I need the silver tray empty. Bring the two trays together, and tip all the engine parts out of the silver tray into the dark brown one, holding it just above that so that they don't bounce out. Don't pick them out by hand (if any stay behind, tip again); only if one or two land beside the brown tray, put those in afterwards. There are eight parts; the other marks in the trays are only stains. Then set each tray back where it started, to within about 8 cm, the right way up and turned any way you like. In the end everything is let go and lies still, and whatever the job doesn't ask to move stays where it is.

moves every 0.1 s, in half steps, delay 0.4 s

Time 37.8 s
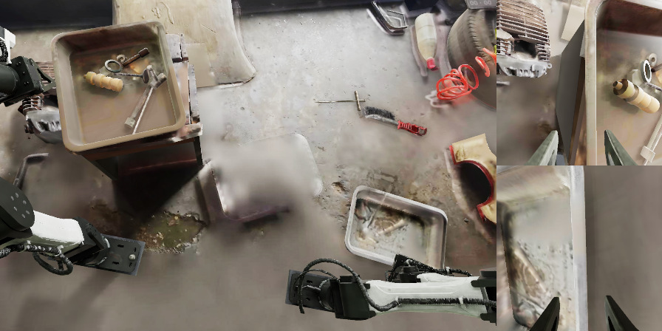C572 R642741247543588521472535411043 L398658344518588544592469525045

R387544500501488546500 L556526429467510471500
R389550503501488546500 L554532431467508471500
R393550503501488544500 L555530435469508470500
R397546504503490542500 L553530437471508472500
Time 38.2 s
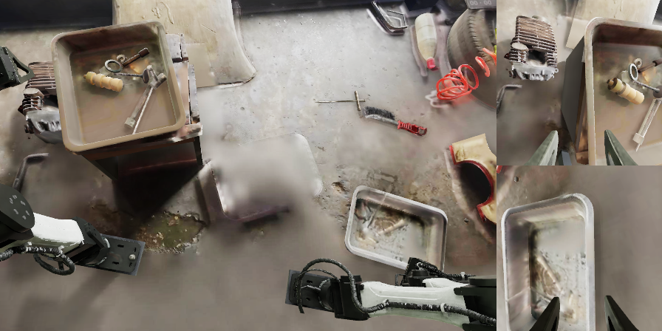C572 R645728245550584521473538411043 L395647341516587547593471523045

R401544503502490540500 L553530437471508472500
R401544503502488538500 L551530439471508472500
R403544503502490538500 L551530439471508472500
R401544503502490538500 L551530439471508472500
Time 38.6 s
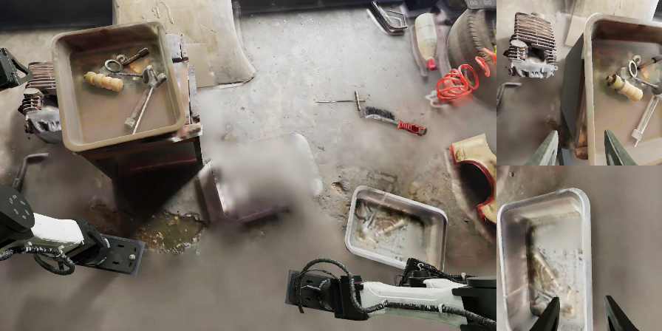C572 R643728245548585520472537411043 L395647340516587546593471523045

R403544503502490538500 L551530439471508472500
R404544505502488538500 L553530439471508472500
R406542505502488538500 L549528440472506474500
R406542505502488538500 L542528443472504476500
R406542505502490538500 L538528445472504478500
R406542505502490538500 L536528448473504480500
